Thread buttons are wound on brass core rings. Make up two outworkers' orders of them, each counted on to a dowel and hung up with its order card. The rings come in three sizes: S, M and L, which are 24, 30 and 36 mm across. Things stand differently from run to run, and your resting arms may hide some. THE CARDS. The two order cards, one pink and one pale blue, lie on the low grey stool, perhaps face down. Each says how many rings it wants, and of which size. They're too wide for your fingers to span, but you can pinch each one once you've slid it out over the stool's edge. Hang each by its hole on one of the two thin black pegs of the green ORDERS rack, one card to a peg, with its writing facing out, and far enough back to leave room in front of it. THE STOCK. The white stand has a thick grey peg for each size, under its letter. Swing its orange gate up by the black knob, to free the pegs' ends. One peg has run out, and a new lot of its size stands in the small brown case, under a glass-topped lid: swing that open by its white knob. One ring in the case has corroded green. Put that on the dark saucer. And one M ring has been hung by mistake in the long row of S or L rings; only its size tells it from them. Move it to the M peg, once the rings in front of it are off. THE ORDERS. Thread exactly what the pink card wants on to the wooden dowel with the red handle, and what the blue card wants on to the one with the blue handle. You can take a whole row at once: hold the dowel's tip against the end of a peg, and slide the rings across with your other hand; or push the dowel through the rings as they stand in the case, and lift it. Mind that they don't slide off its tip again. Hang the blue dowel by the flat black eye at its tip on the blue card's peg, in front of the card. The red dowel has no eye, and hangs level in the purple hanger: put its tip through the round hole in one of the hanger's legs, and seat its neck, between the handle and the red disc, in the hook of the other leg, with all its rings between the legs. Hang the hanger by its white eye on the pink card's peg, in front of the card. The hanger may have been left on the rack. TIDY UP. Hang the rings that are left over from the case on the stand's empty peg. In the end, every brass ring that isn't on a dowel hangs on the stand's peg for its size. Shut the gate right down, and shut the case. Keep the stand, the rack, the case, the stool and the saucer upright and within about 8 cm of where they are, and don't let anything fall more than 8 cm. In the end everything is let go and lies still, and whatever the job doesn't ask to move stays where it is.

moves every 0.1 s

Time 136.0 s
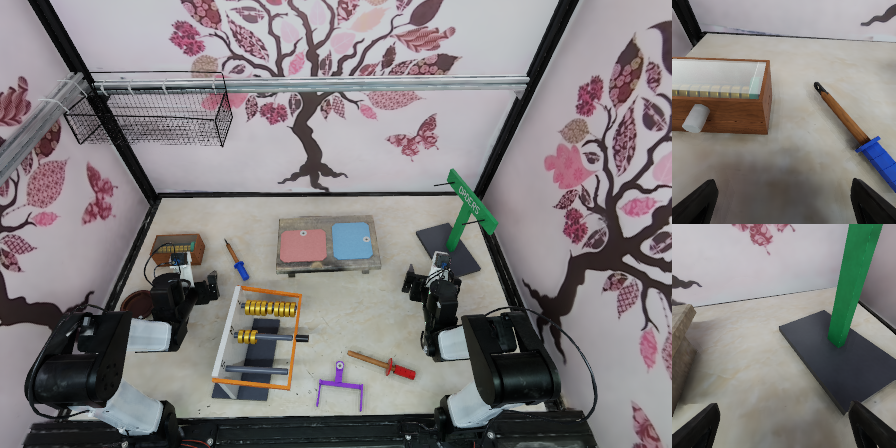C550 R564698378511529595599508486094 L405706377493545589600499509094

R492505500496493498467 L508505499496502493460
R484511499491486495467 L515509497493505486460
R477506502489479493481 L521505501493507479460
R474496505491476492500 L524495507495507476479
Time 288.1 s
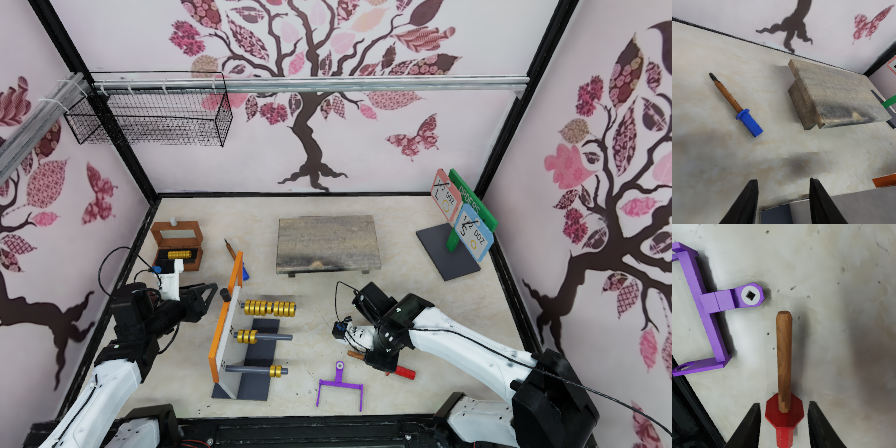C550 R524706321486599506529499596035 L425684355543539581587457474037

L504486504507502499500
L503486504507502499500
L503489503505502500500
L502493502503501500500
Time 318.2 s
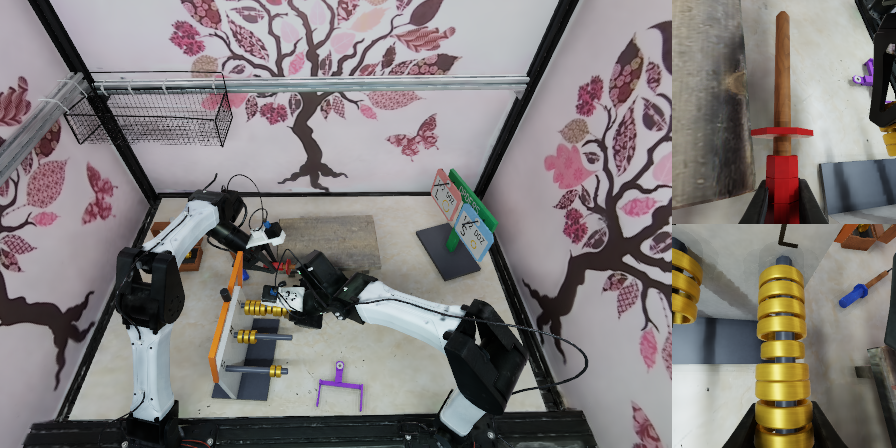C550 R472691343437575520506479598036 L462689372570568479490480403020

R500498499500500500490
R500498499500500500495
R500498499500500500495
R501498499499500500495
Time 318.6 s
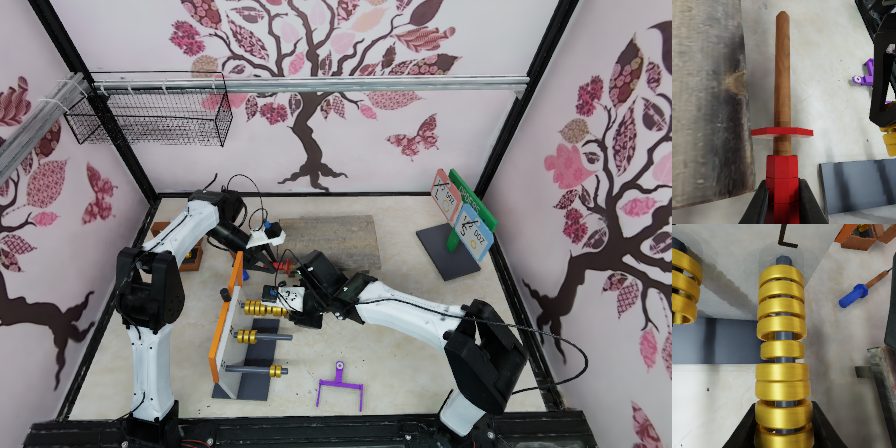C550 R472691343437575520506479598036 L462689372570568479490480403020

R502497499499500499505
R503495499
R504493499
R504492500
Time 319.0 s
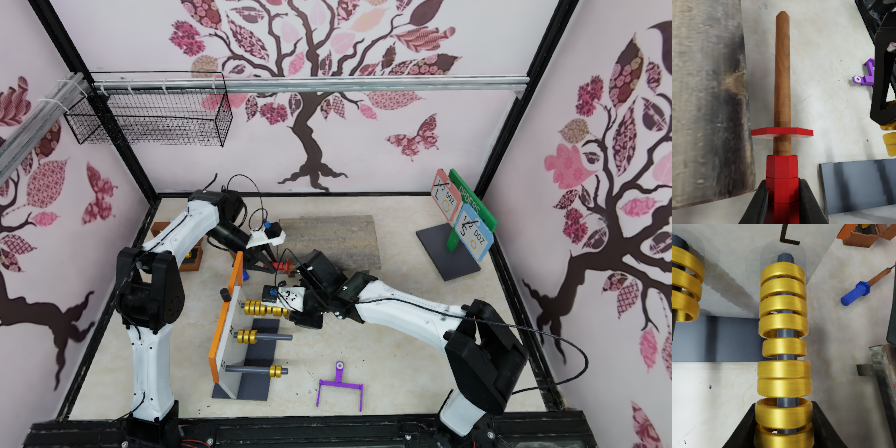C550 R473691343438576519506480598036 L462689372570568479490480403020

R503490501501500501500
R502490502
R501490501
R501490501
R501490501
R501490501
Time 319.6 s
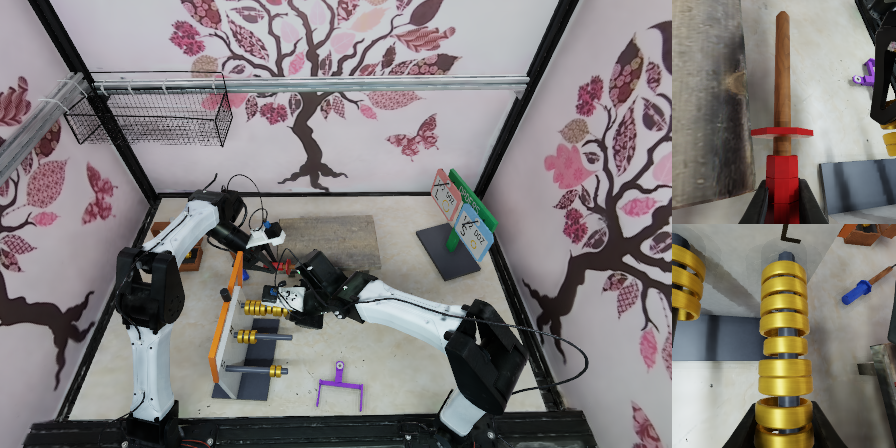C550 R473691343438576519506480598036 L462689372570568479490480403020

R501490501
R501491501
R499491501
R498492503
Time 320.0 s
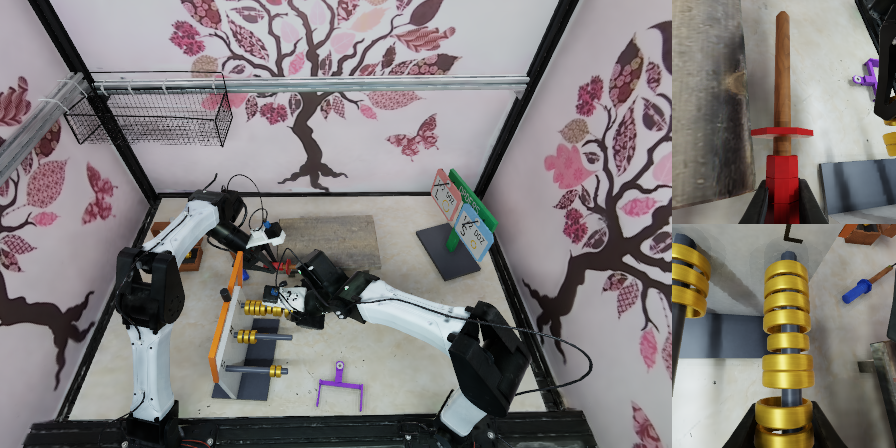C550 R474690342439577519506481598036 L462689372570568479490480403020

R498494503
R498496503
R499498502
R498498502
R498498501
R498498501
R498498501
R498498501
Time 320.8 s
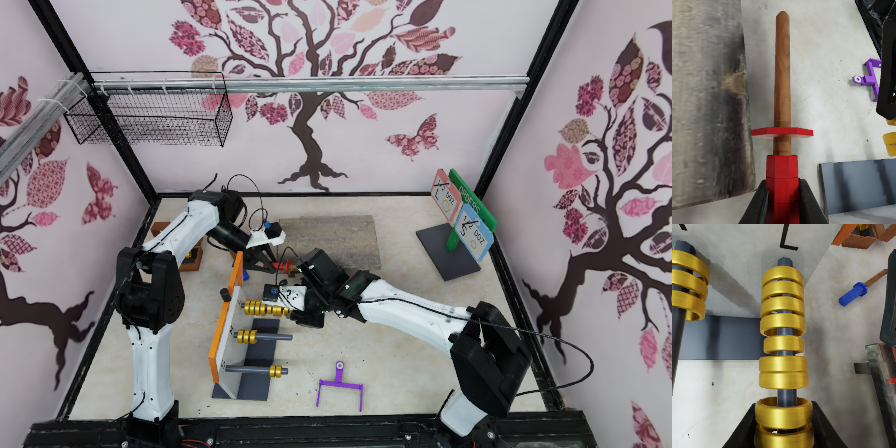C550 R473689343438576519506480598036 L462689372570568479490480403020

R499499501
R499499500
hold
hold
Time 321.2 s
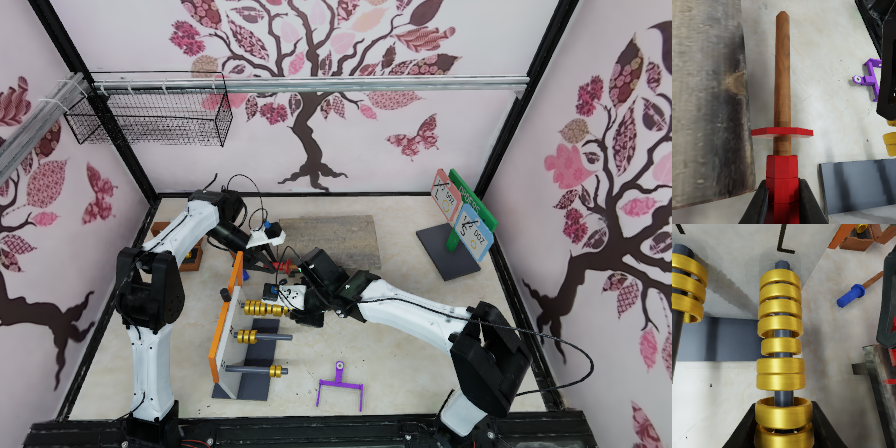C550 R473688343437575520506479598036 L462689372570568479490480403020

hold
R503500498
R506500498499498500500
R512501497
R518504497
R524508494498499498500
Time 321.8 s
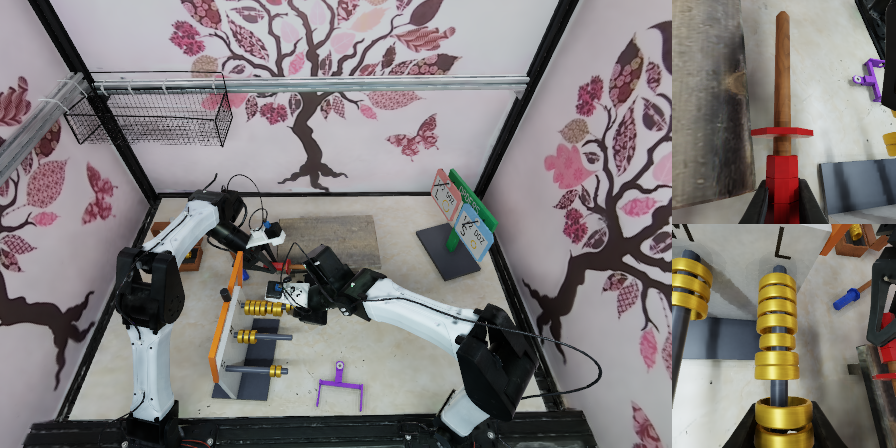C550 R475686343435574519505479598036 L462689372570568479490480403020

R528509493498499497500
R533509496500499497500
R536509499501498496500
R538508509505498495500
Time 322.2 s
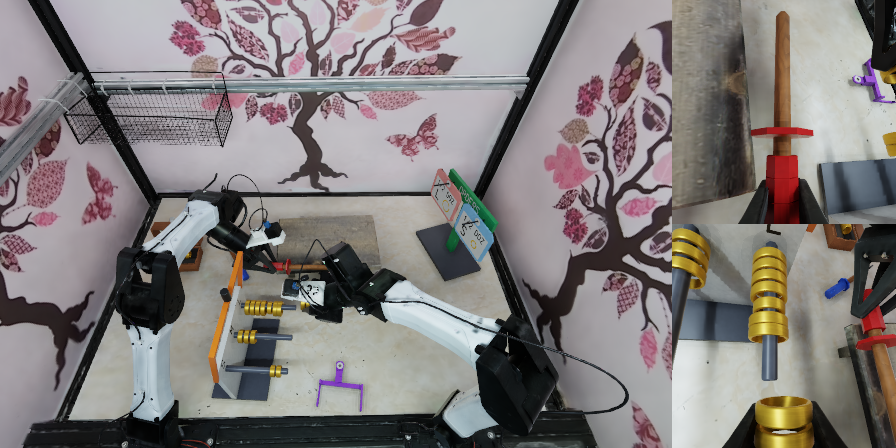C550 R484684345435572523506475597036 L462689372570568479490480403020

R538512515506497493500
R528518509503497492500
R527520511503498491500
R528519515503499492500
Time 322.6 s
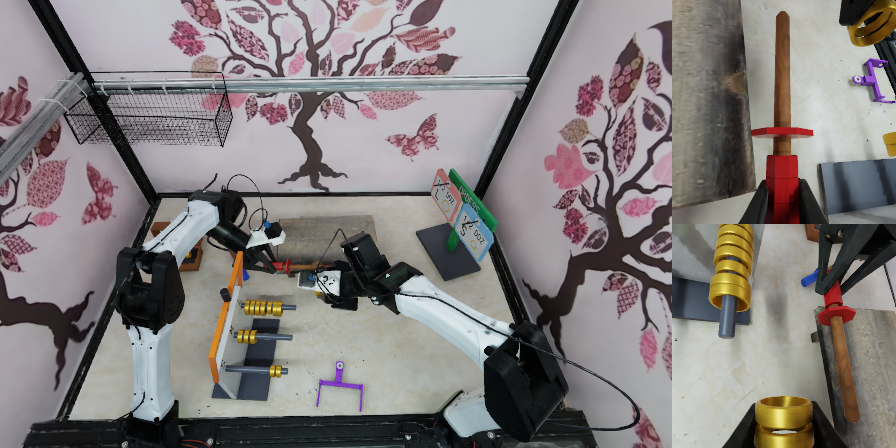C550 R492682353437571530505465594036 L462689372570568479490480403020

R529518518503500492500
R532517523504501492500
R528516522504500492500
R524516521504500493500
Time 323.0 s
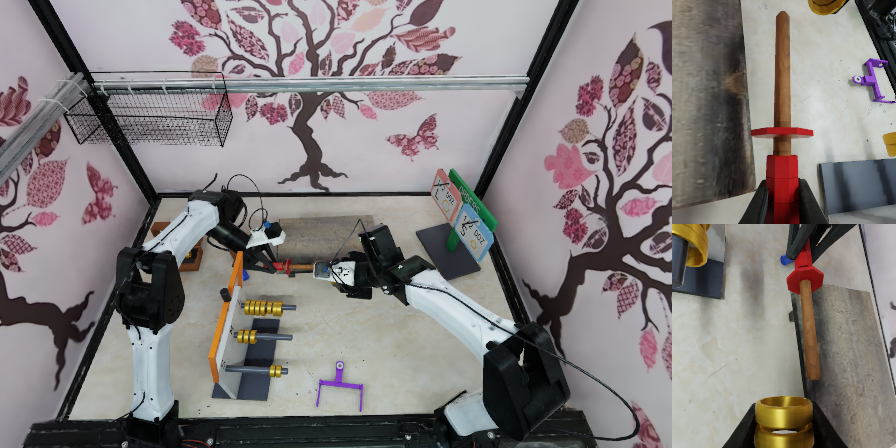C550 R502682362441571538506457590036 L462689372570568479490480403020

R516515515501499494500
R509514515501499495500
R505513515501500496500
R505512515502500496500
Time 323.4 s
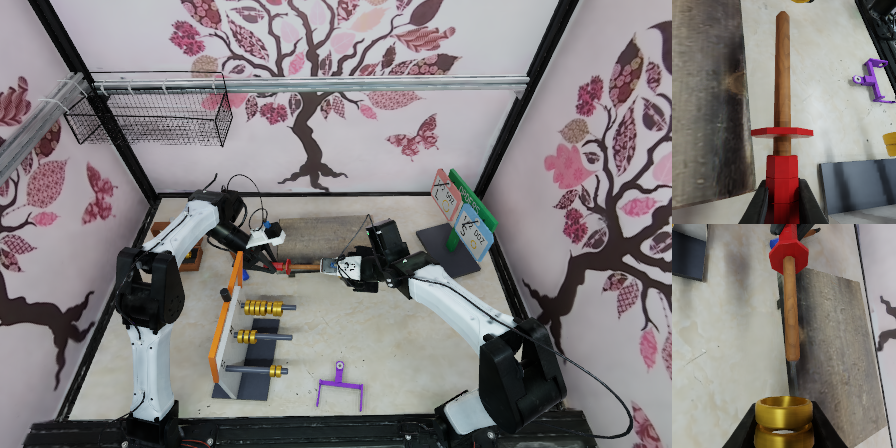C550 R505683366443571541505453588036 L462689372570568479490480403020

R500512512500501497500
R495512509499501497500
R492513508498501497500
R492514506498502497500
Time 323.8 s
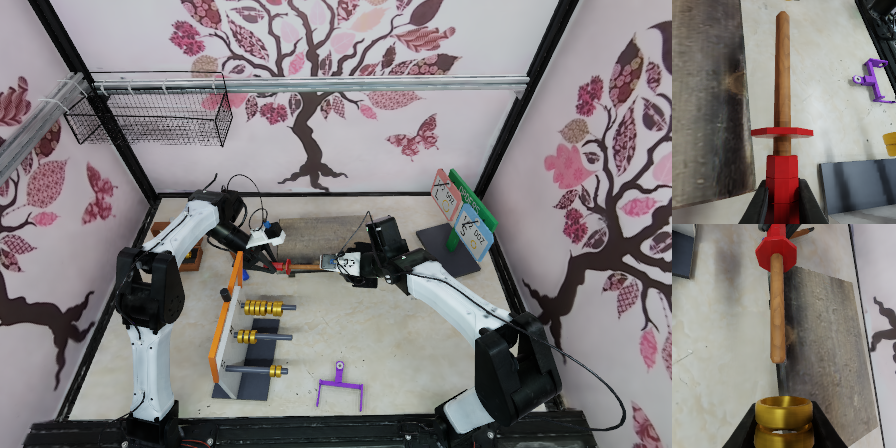C550 R505683369443570543505451587036 L462689372570568479490480403020

R491515504497502497500
R492515503497502497500
R494514503497502497500
R495514502497502497500
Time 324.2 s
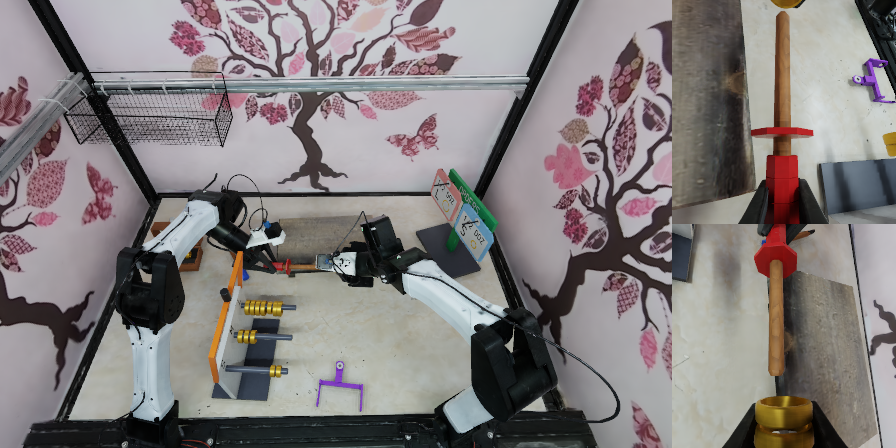C550 R502683370443570543504450587036 L462689372570568479490480403020

R497514501496502497500
R498514501496502498500
R499514501496503498500
R499515500496503498500
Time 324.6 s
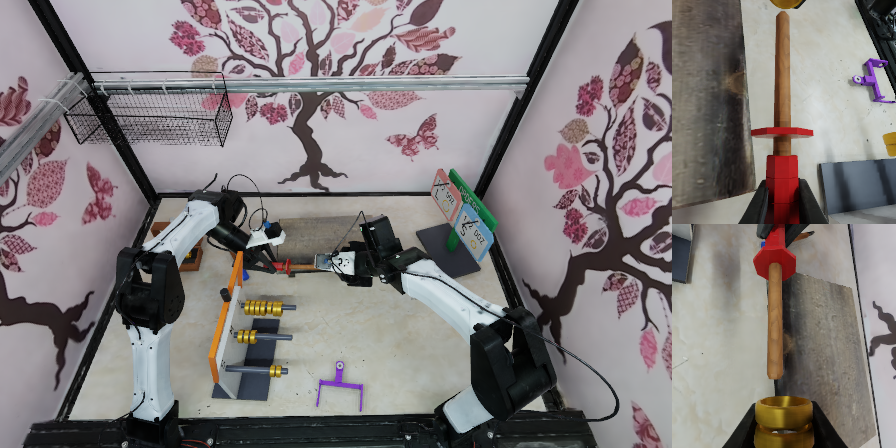C550 R502683370443570543504450587036 L462689372570568479490480403020

R499515500496502497500
R500514500496502497500
R500510499497501498500
R501504499
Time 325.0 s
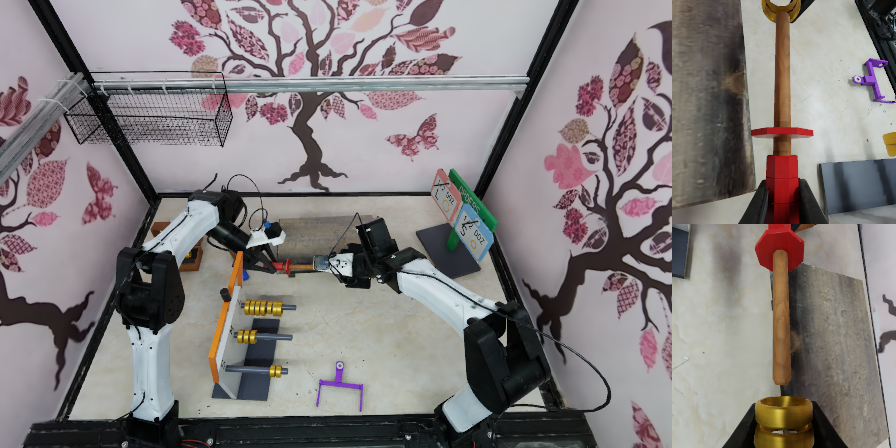C550 R502686370445572542505453588036 L462689372570568479490480403020

hold
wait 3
R498500499
R496500500500501500500
R491501501
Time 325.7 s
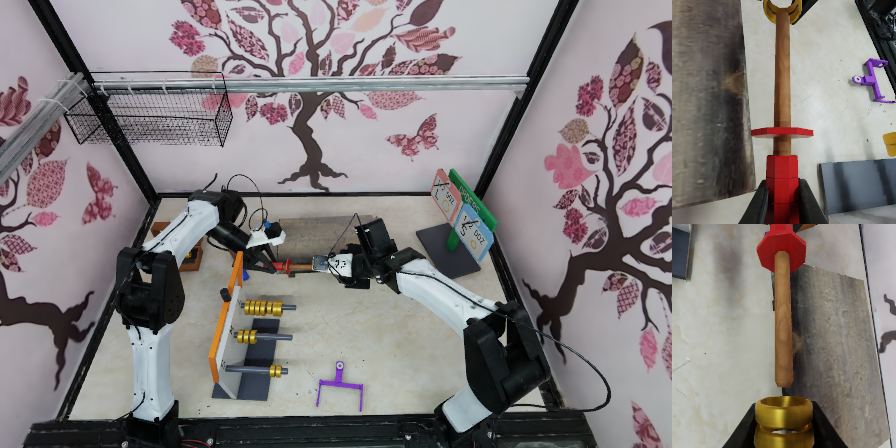C550 R501687370446573542505453588036 L462689372570568479490480403020

R488501502
R486501504
R486500505
R486499506
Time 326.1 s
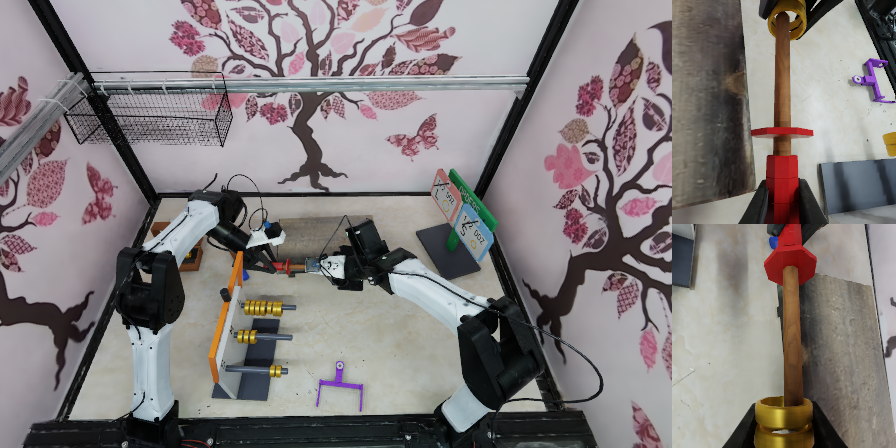C550 R497688369446574540504454589036 L462689372570568479490480403020

R486499507
R486499507
R487499507
R488499506503500501500
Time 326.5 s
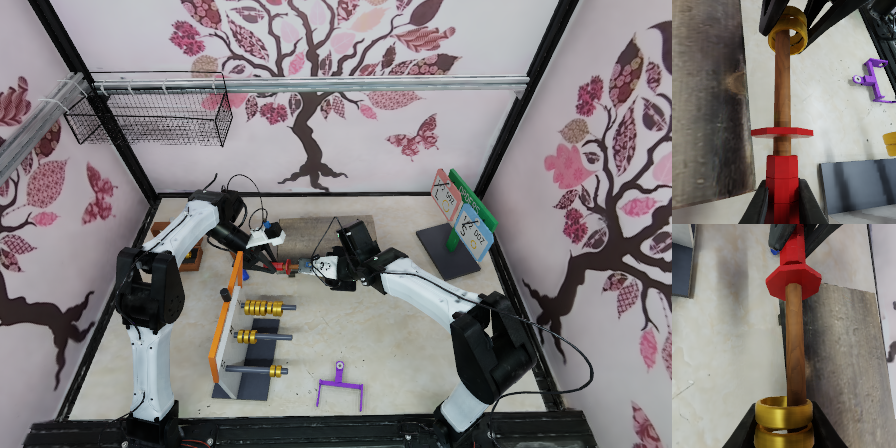C550 R493689369447574540504455589036 L462689372570568479490480403020

R492498507
R492498506
R491499506
R491499506
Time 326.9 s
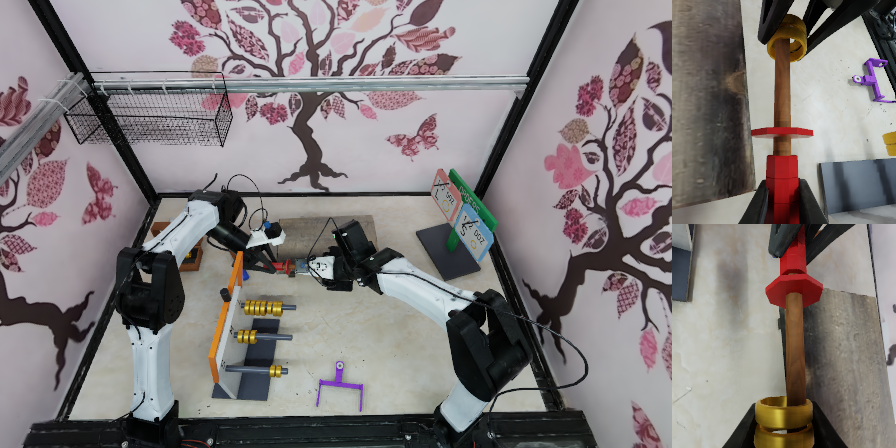C550 R491689370447574541504454589036 L461689372570568479490480403020

R492499506
R494499505
R495498504
R496498504
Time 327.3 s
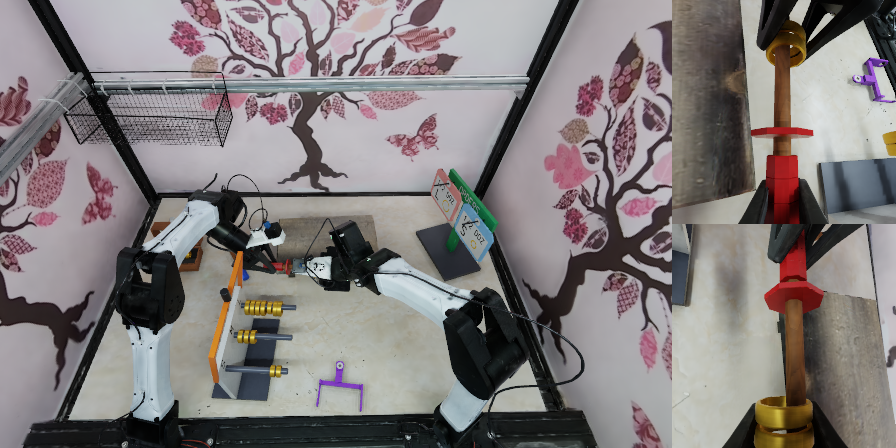C550 R490689370447574541504454589036 L461689372570568479490480403020

R497498504
R497498504
R497498504
R497498504
R498498503
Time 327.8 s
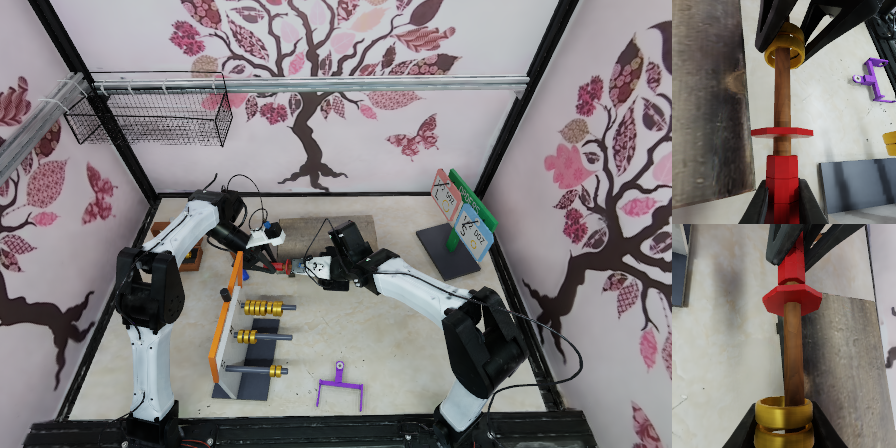C550 R489689370446573542504453588036 L461689372570568479490480403020

R499498502
R500499501
hold
hold
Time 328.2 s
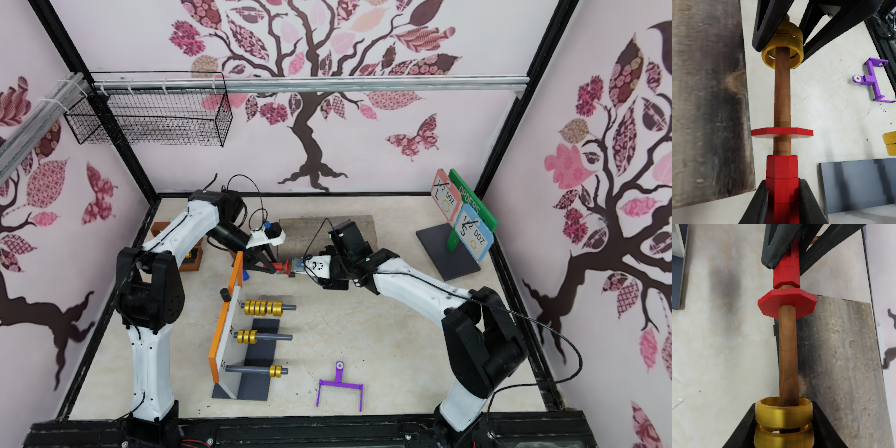C550 R489689371446573542504452588036 L461689372570568479490480403020

hold
R501500500499500500523
R501500500499500500523
R501500500499500500515
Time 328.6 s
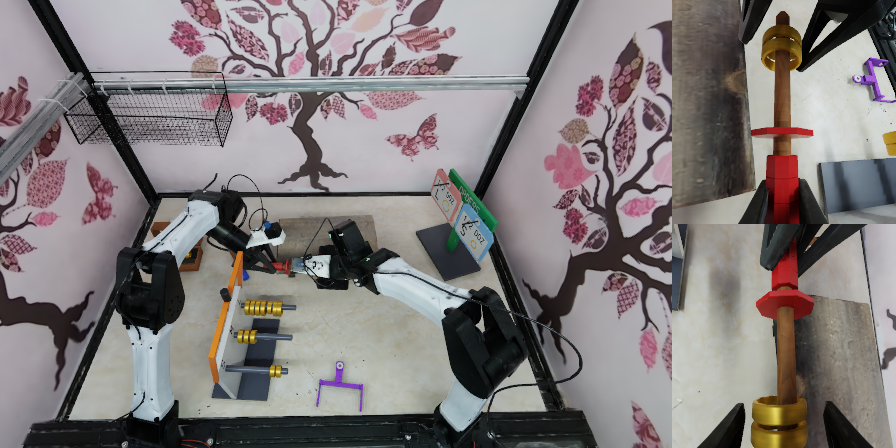C550 R489689371445572543505452588058 L461689372570568479490480403020

R501502499
R501502499
R501502499
R507500494497499499500
R513497488496499497500
R519488481496499497500
R524476478497499498500
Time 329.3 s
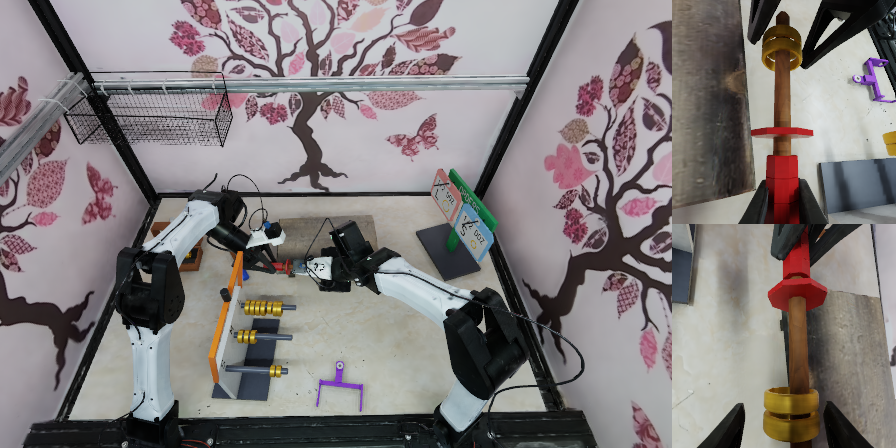C550 R491689369447575540504455589058 L461689372570568479490480403020

R521467473497499501500
R517468467496499503500
R503479459492498505495
R493489453488499507495
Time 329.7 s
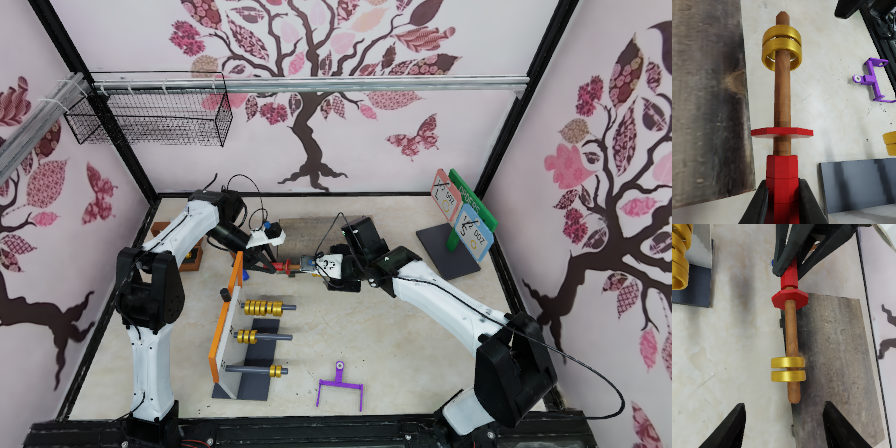C550 R495678362444573540507456590055 L461689372570568479490480403020

R489498455486499506500
R481509455485499506500
R477516458484499505500
R476518462485499505500
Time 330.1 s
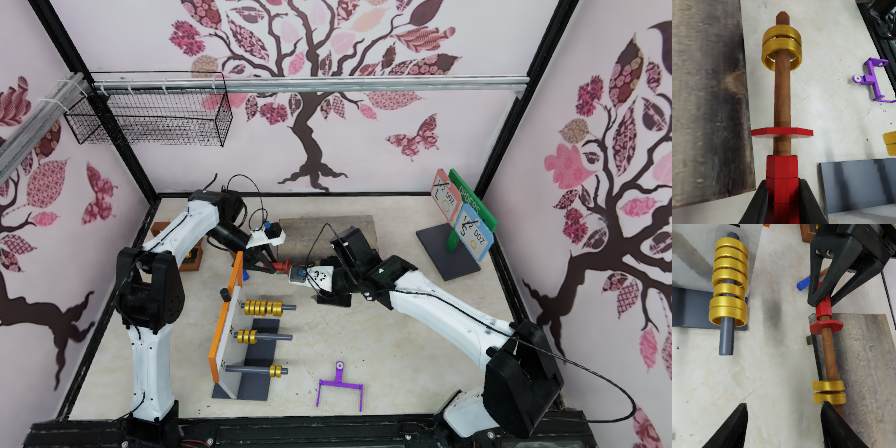C550 R487678351439573530507467594053 L461689372570568479490480403020

R472519469488498504500
R469523477490499504500
R475524484492499502500
R477526489494499501500
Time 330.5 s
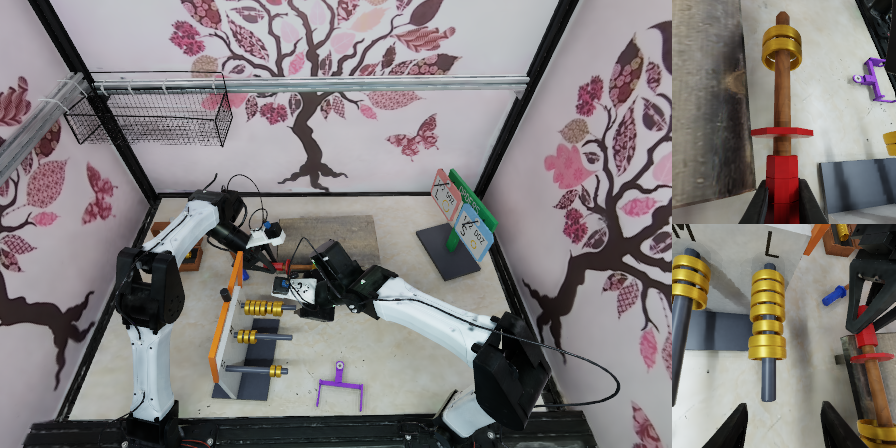C550 R478682344436574523506476597053 L461689372570568479490480403020

R480524494496499500500
R482521496
R483518497
R485511498499500500500
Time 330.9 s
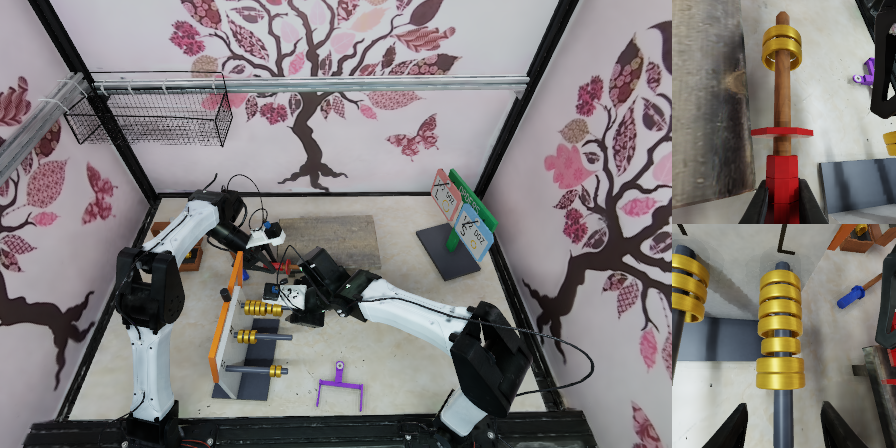C550 R473689343437575519505480598053 L461689372570568479490480403020

R487506499
R487502501
R488499502
R488498502
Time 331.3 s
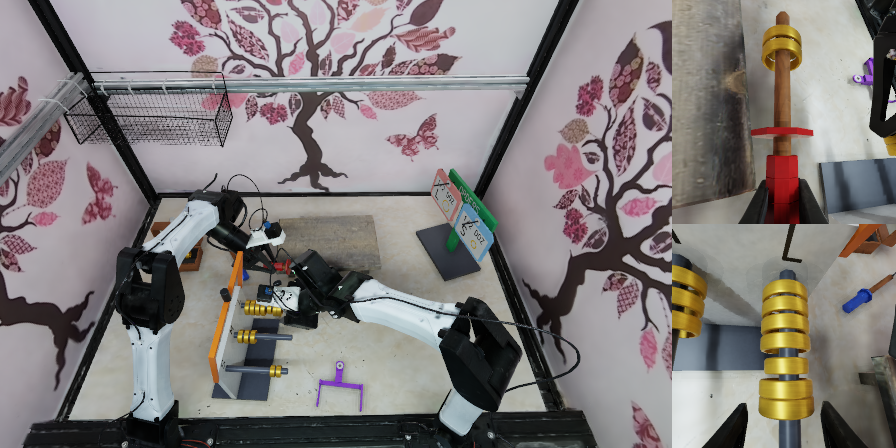C550 R469690343437575518505481598053 L461689372570568479490480403020

R489499501
R490500501
R491500501
R493500501
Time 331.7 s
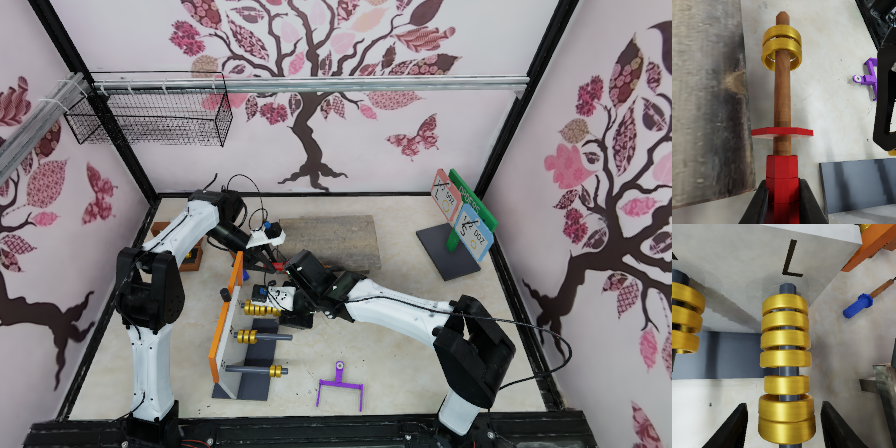C550 R467690343437575518505481598053 L461689372570568479490480403020

R495499501
R496499500
R497499500
R497500500
R498500500
R498500501
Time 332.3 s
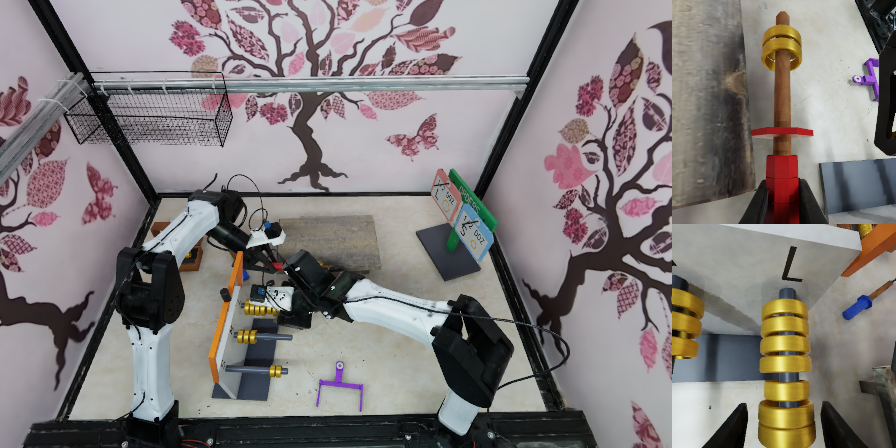C550 R466690343437575519506480598053 L462689372570568479490480403020

R498500500
hold
hold
hold
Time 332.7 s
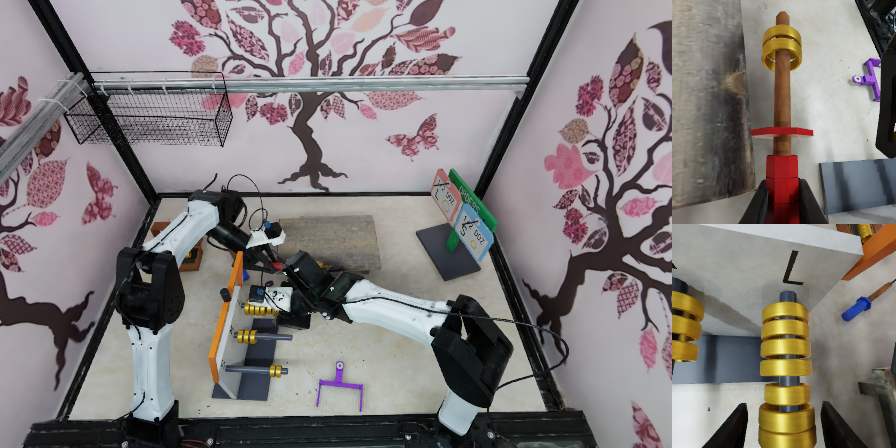C550 R466690343437575520506479598053 L462689372570568479490480403020

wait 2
R500500500500499499495
R500500500500499499495
R500500500500499499490
R502501499500499499490
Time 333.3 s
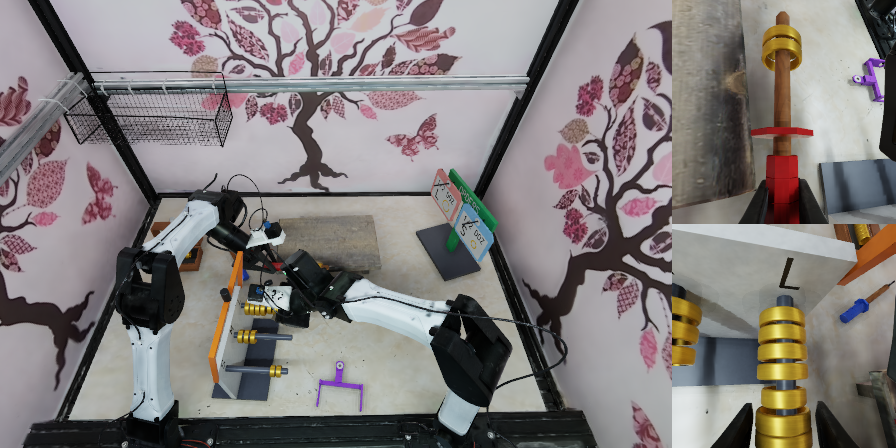C550 R465690343436575520506479598043 L462689372570568479490480403020

R502502499500499499490
R502502499499499499490
R502502499499499499490
R502502499499500499490
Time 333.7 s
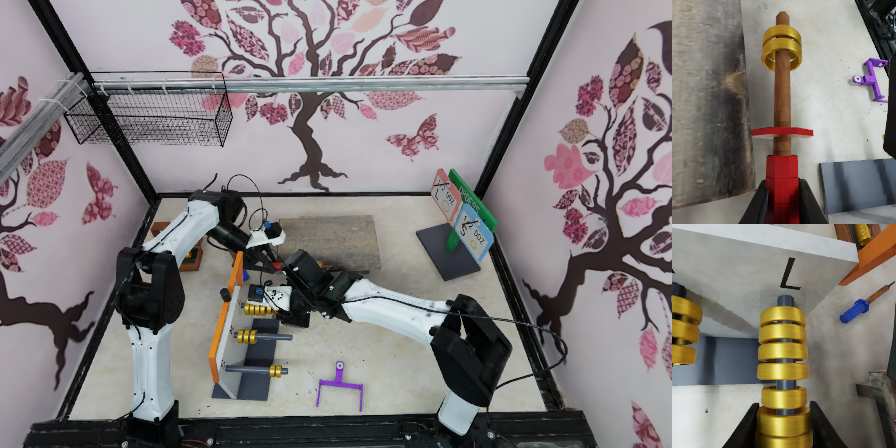C550 R465690343436575520505479598036 L462689372570568479490480403020

R502502499499500499495
R502502499499500499495
R504501499499500499495
R505501499499500499505
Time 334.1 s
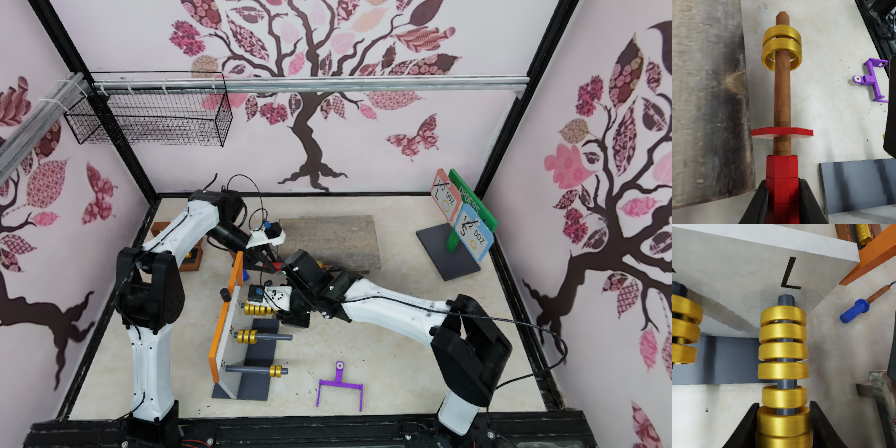C550 R465690343437575520505478598036 L462689372570568479490480403020

R506499499
R507497498
R512496498
R515495498
R515495498
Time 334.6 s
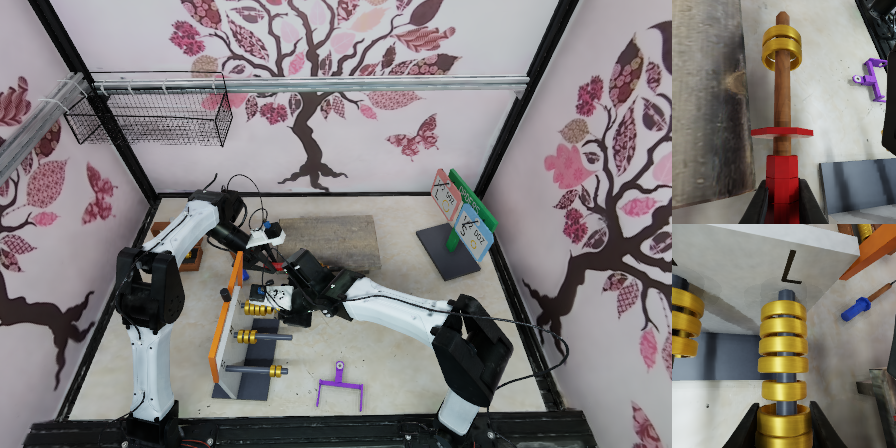C550 R467690343437576519504479598036 L462689372570568479490480403020

R515495497
R514495496
R515494496
R515494496
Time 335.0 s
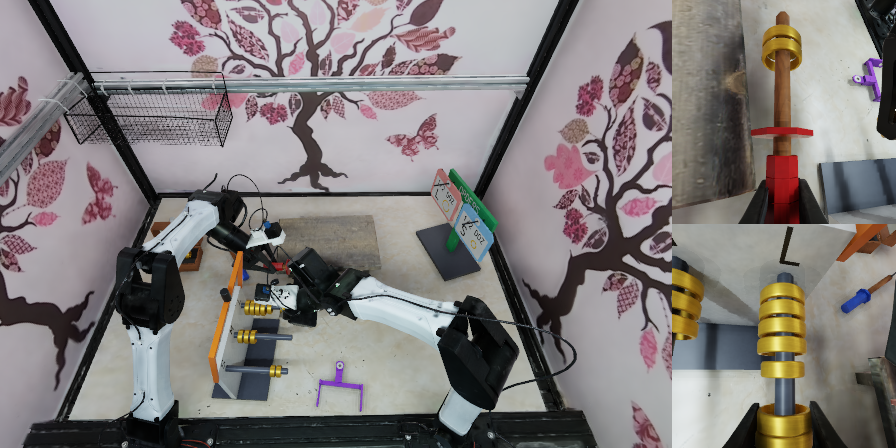C550 R470690343439577518504480598036 L462689372570568479490480403020

R511494497
R509494497
R507494497501500503500
R507494497501500503500
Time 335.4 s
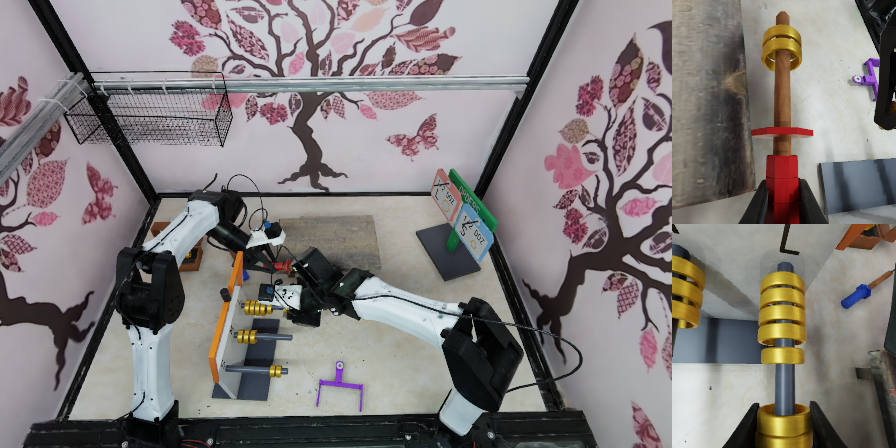C550 R472690343439577518504480598036 L462689372570568479490480403020

R506494498501500503500
R504494498501500503500
R503494498501500503500
R503494498501500503500
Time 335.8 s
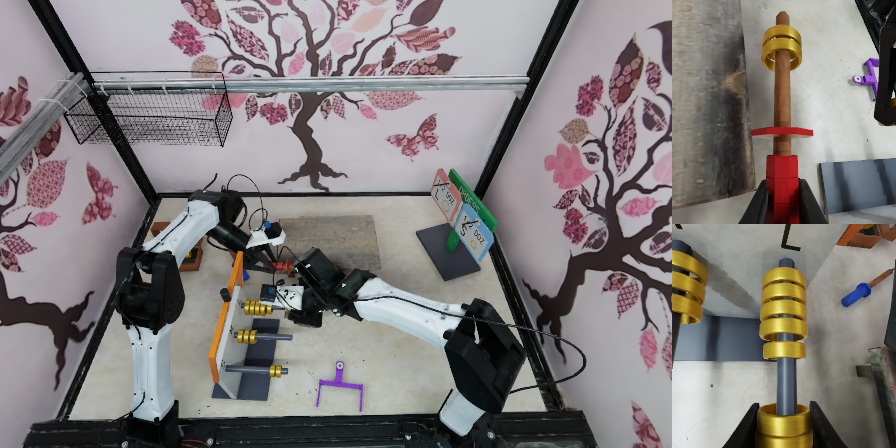C550 R473690343439577518504480598036 L462689372570568479490480403020

R502494499
R500494501
R498495502
R498497501
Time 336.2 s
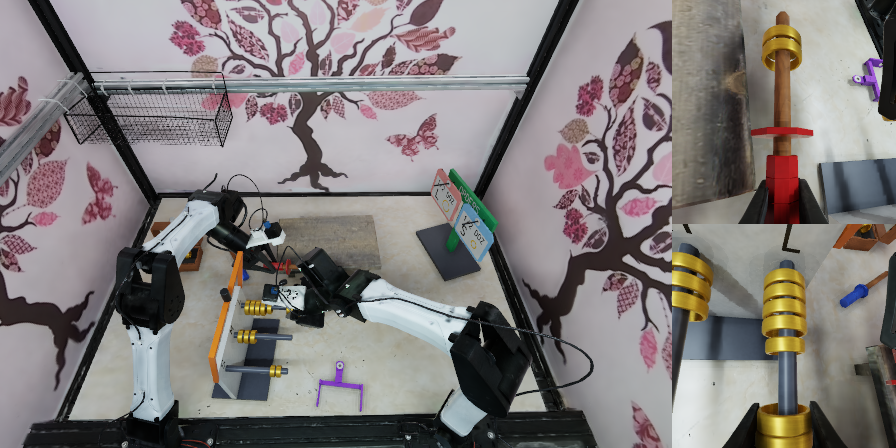C550 R473688342437576519505480598036 L462689372570568479490480403020

R498498501
hold
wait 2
R503500499
R506500498500499500500
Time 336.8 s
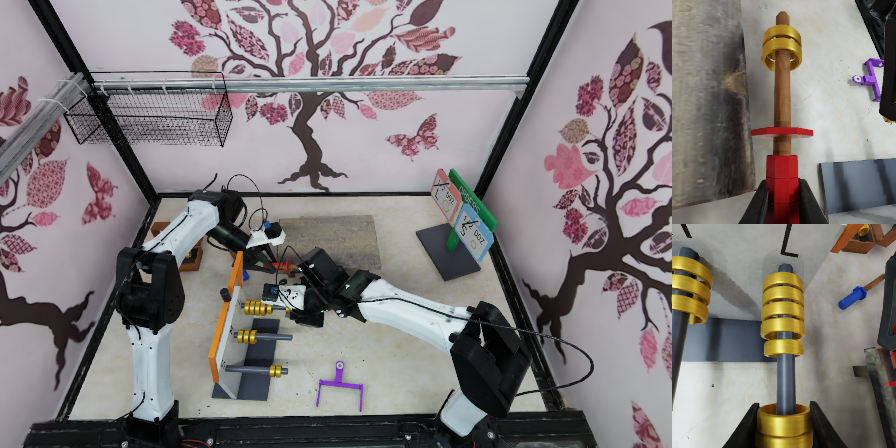C550 R473688342437575519505479598036 L462689372570568479490480403020

R512500498
R516500499
R520501498500498499500
R523502496
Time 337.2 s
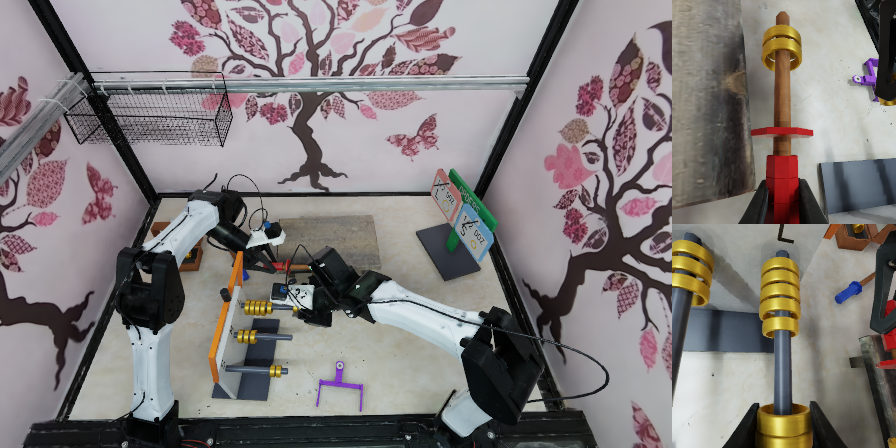C550 R478687343436574520505479598036 L462689372570568479490480403020

R528502499501497497500
R533504503503497496500
R535504514506498495500
R535504521508498494500
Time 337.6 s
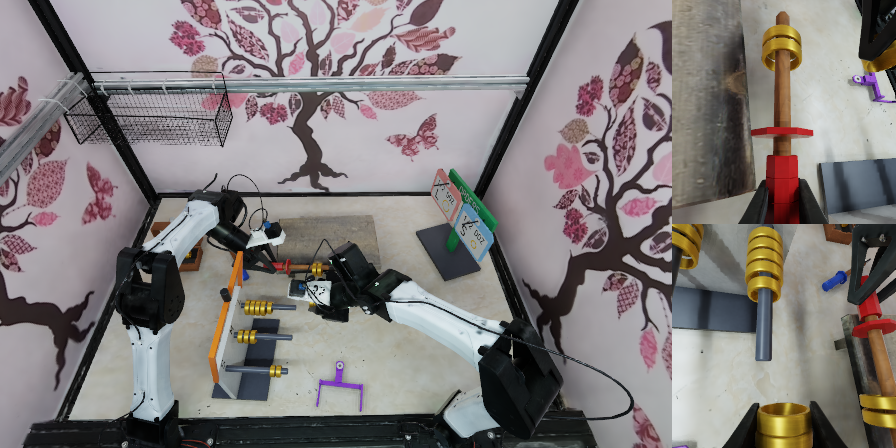C550 R488686347437573524505473596036 L462689372570568479490480403020

R524505515506498494500
R521504517506498494500
R522504521506499494500
R523503522506499494500
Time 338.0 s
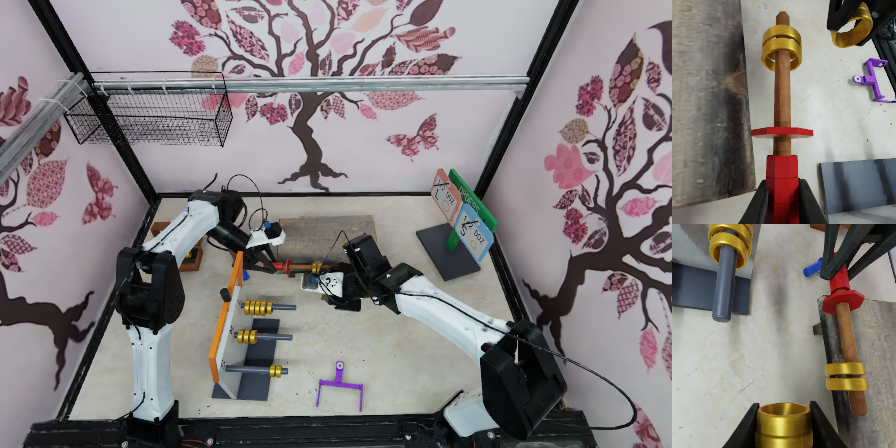C550 R495686354439573531505465593036 L462689372570568479490480403020

R526502528507501494500
R522500528507500494500
R519500527507500495500
R512500521505499496500
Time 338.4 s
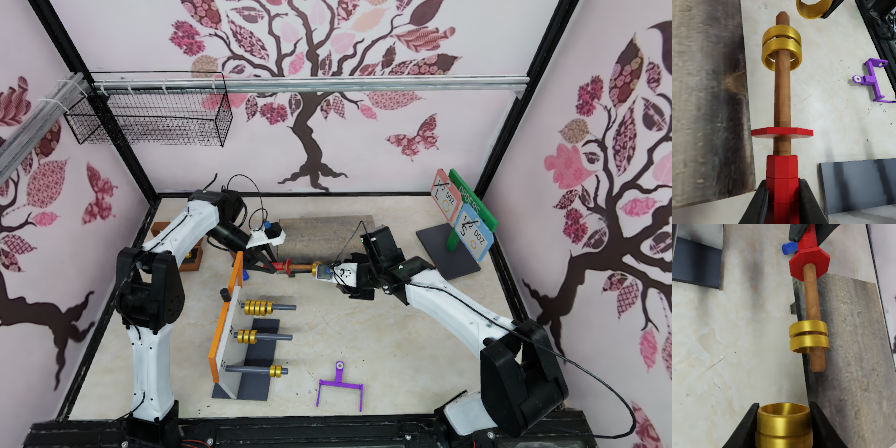C550 R503685362443573538506458590036 L462689372570568479490480403020

R506501520504500496500
R502500521504500497500
R501499521504501497500
R497500518503501498500
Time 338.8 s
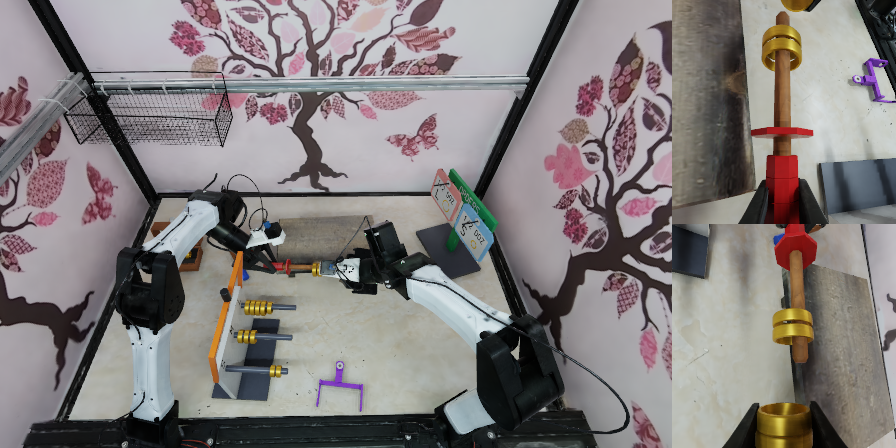C550 R505685366444572540505454589036 L462689372570568479490480403020

R493501514502501498500
R490502512
R490502512501502498500
R488502510
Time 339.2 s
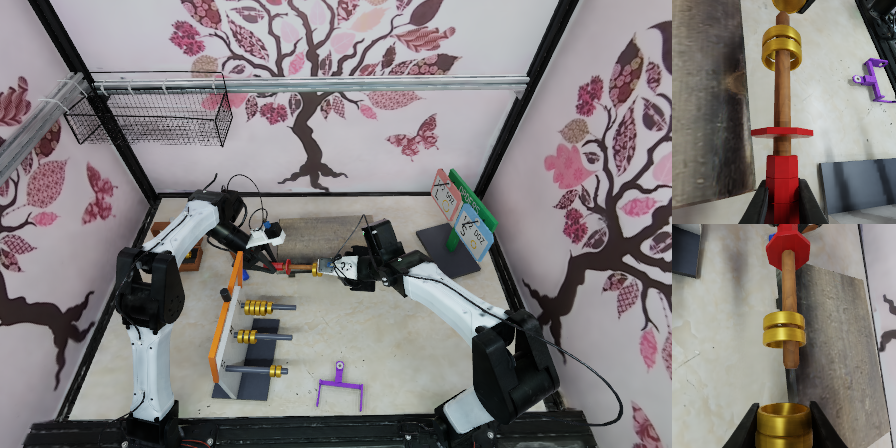C550 R503685368444572541504453588036 L462689372570568479490480403020

R489501509
R490502508
R492502508
R493502507
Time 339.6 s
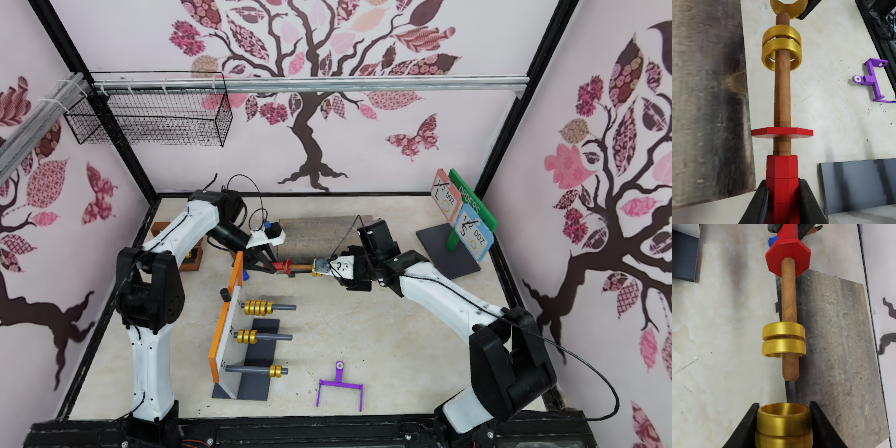C550 R502685368444572541504453588036 L462689372570568479490480403020

R494502507
R495501507
R496501507
R496501507
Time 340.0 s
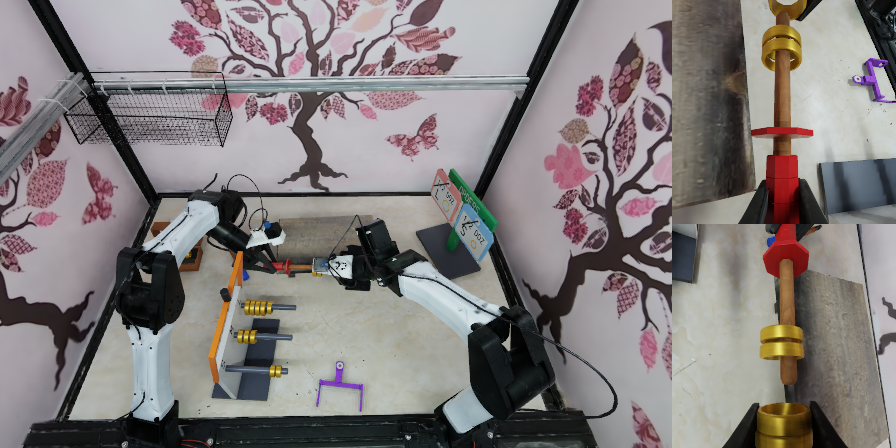C550 R501685369445572542505453588036 L462689372570568479490480403020

R497502506
R498502503
hold
hold
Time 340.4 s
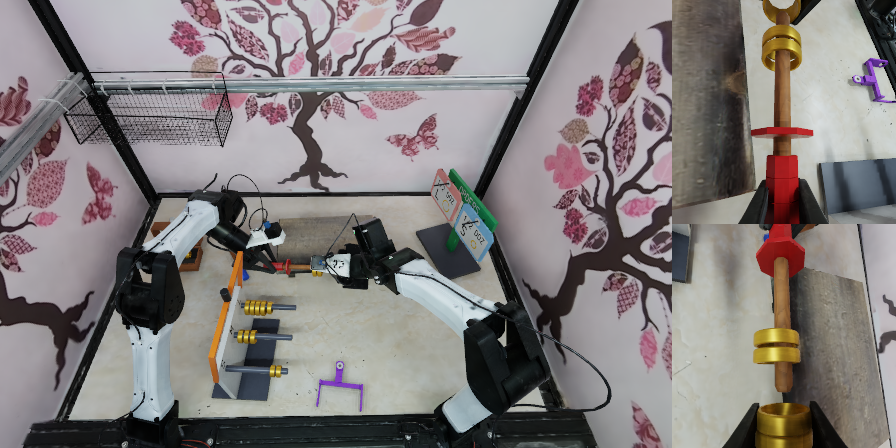C550 R500686370446573542505453588036 L462689372570568479490480403020

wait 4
R498500501
R496500501
R492501501
R489502500
